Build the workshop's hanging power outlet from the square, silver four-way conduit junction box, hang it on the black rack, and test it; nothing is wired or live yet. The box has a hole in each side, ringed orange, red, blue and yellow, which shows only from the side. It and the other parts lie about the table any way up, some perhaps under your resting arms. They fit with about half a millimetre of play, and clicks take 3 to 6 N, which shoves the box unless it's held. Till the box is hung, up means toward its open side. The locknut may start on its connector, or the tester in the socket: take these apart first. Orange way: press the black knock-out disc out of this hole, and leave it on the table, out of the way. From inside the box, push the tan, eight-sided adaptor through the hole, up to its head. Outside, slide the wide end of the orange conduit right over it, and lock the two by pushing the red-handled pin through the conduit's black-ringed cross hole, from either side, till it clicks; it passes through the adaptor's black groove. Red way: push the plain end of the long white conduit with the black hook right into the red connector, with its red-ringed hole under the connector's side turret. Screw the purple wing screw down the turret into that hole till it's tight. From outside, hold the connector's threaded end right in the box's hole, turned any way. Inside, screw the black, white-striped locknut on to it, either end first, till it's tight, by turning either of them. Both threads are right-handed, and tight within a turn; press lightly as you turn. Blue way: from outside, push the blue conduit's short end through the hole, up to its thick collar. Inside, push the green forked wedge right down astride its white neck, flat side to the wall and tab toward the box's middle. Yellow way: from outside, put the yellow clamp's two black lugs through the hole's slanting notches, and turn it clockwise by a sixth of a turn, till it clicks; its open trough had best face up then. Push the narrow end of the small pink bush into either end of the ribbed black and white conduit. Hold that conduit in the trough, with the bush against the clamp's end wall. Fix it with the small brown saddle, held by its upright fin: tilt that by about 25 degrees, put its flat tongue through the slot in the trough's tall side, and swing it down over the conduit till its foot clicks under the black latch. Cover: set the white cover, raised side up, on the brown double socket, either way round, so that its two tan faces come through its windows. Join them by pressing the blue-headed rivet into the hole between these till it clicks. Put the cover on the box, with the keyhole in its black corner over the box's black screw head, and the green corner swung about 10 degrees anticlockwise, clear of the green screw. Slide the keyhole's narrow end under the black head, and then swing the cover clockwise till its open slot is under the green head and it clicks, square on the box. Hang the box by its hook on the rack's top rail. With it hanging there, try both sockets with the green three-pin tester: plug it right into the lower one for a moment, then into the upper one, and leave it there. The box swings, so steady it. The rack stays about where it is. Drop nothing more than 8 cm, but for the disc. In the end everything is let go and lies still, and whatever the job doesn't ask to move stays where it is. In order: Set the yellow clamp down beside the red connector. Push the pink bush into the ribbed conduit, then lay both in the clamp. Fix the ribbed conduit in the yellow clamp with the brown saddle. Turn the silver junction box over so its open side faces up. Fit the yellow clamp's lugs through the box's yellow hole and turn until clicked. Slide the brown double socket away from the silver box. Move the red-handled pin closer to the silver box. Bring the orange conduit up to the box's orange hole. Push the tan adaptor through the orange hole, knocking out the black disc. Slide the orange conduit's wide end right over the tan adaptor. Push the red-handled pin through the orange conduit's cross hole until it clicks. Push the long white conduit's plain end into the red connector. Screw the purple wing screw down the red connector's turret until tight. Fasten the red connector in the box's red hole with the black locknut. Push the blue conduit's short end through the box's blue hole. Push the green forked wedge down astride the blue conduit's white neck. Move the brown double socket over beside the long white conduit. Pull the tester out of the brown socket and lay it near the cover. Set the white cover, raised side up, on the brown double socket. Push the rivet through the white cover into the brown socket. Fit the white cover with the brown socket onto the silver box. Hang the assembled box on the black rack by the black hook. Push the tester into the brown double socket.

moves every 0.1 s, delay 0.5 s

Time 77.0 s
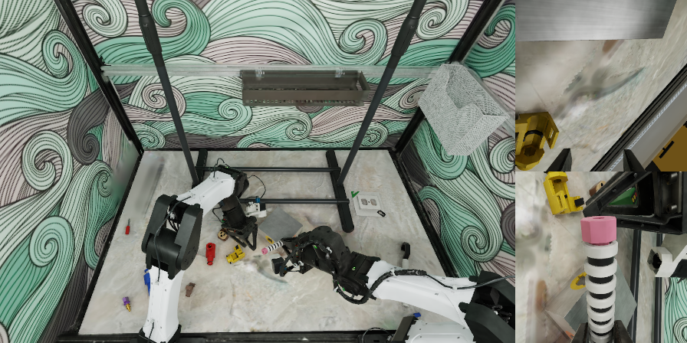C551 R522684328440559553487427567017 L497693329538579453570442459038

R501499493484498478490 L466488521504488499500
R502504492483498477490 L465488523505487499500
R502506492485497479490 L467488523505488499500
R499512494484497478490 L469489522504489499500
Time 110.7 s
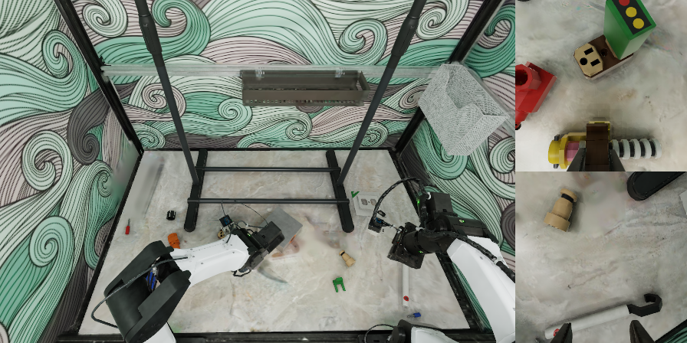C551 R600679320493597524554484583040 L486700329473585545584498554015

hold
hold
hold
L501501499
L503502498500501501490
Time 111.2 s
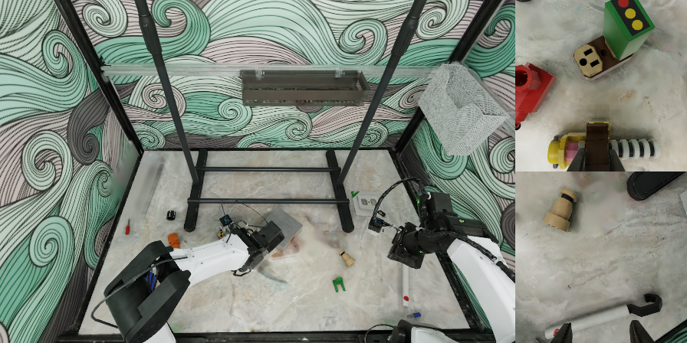C551 R600679320493597524554484583040 L486699329474585545584497554015

L503503497
L504503497
L504504495499501501490
L505505494
L505507492498501500490
L505508491
L503508492
L503507493
L501507494
L501507494
L501507494
L501507494
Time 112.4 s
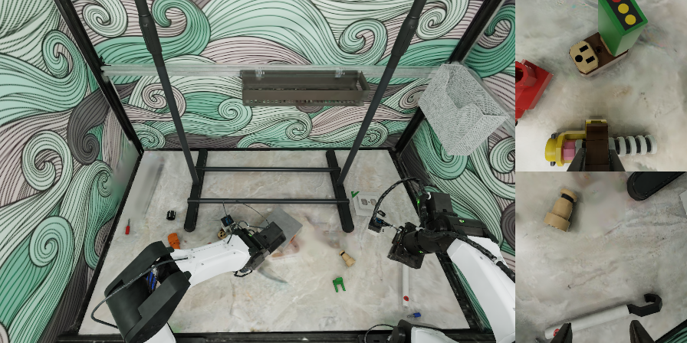C551 R600679320493597524554484583040 L488699329475586545585497553015

L500507494
L499506495
L498505497
L498504497
L498503498
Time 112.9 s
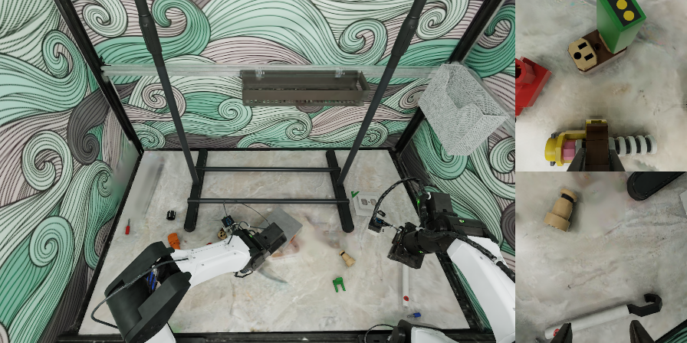C551 R600679320493597524554484583040 L488699328475586545585497553015

L498503498
L497503498
L498503498
L498503498
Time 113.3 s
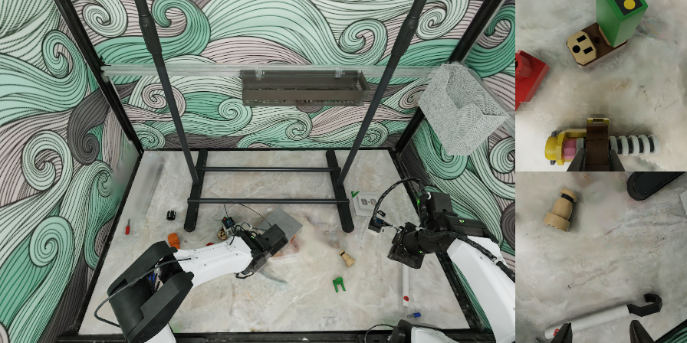C551 R600679320493597524554484583040 L489700328475586544584497553015

L498503498
L498502498
L498503498
L498503498
L496501500
L495500502499500502490
L494498503
L494497504500501503490
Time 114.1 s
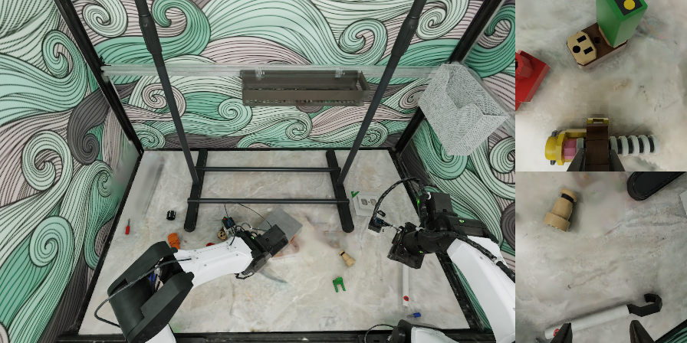C551 R600679320493597524554484583040 L489700327475586545585497553015

L495497503
L495497503
L495497503
L495497503
L495497503
L495497503
L496497503
L497497503
L499497503
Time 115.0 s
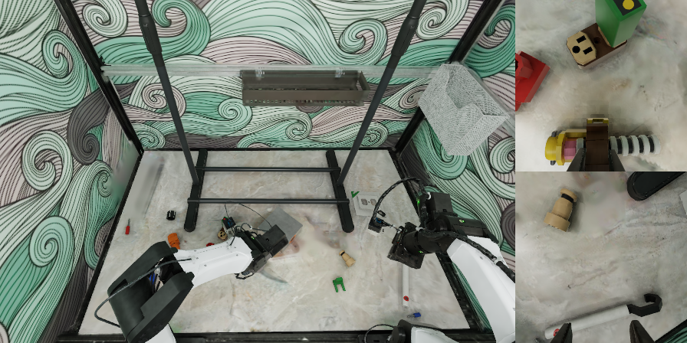C551 R600679320493597524554484583040 L489700327475586545585497553015

L501497503
L502497503
L503497503
L504497503
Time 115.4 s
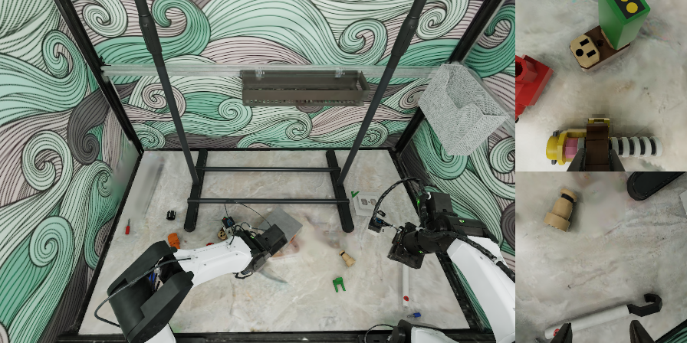C551 R600679320493597524554484583040 L487700328473586544585500552015

L504497503
L504497503
L504498503
L503498502
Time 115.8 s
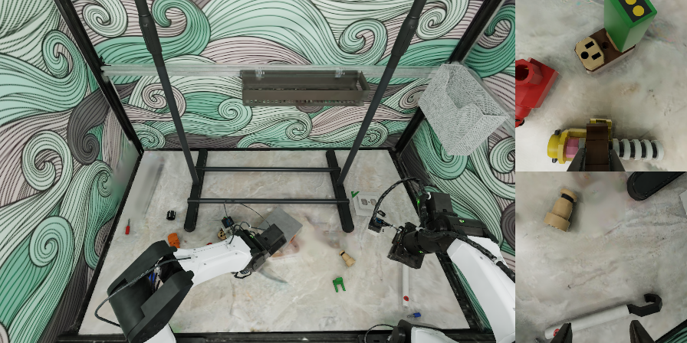C551 R600679320493597524554484583040 L486700328472585544585501552015

L503498502
L503499502
L503499501
L502499501
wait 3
L499499500500501499490
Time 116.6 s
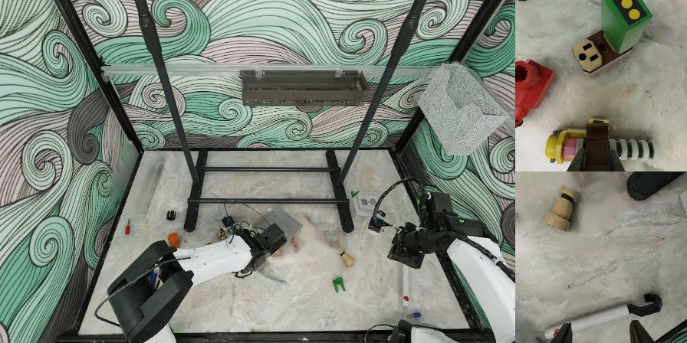C551 R600679320493597524554484583040 L487700328472585544585500552015

L499499500501502499490
L498499500501503499490
L497498499500504499490
L494498498500504500490
L494498498500504500490
L494499497500504500490
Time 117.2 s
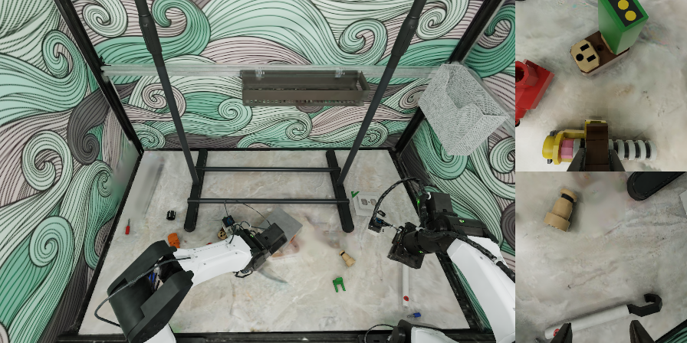C551 R600679320493597524554484583040 L487700328473585545585499552015

L494500497499503500490
L494500497
L495501497
L495501496
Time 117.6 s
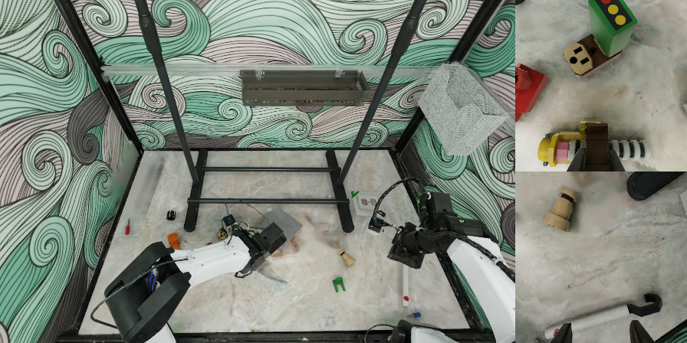C551 R600679320493597524554484583040 L488699329475585547587498550015

L497501497
L498501498
hold
L500501498
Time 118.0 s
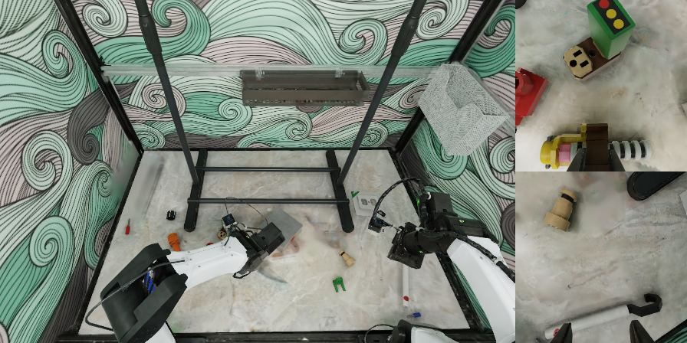C551 R600679320493597524554484583040 L487699329476585548588497548015

hold
hold
hold
hold
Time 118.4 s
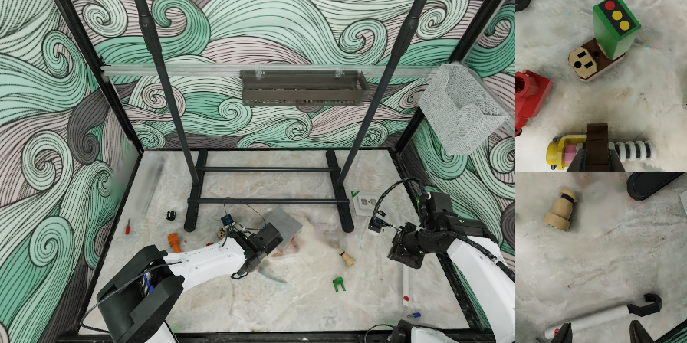C551 R600679320493597524554484583040 L486698329476585548588498547015

L500501500
L499501499
hold
hold
